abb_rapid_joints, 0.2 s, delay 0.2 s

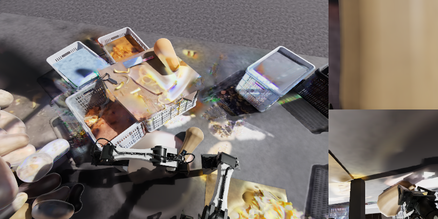R joints 157 168 105 -63 10 -7, -264 -163 145, 60 -6 -80, 20 98 7, 93. L joints -92 179 89 20 -34 -52, 81 -112 38, 55 -31 -78, -54 -84 -5, 94. Camera -193 -1 1268, 50 2 -87, 3 -100 0
T_ROB_R: MoveAbsJ [156.7,168.5,105.1,-62.8,10.4,-7.1], vmax, fine, tool0;
T_ROB_R: g_MoveTo 92.9;
T_ROB_L: MoveAbsJ [-91.8,179.0,89.4,19.7,-33.8,-51.8], vmax, fine, tool0;
T_ROB_L: g_MoveTo 94.0;

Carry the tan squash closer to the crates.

T_ROB_R: g_MoveTo 94.0;
T_ROB_L: MoveAbsJ [-88.7,182.5,94.5,23.9,-31.9,-48.2], vmax, fine, tool0;
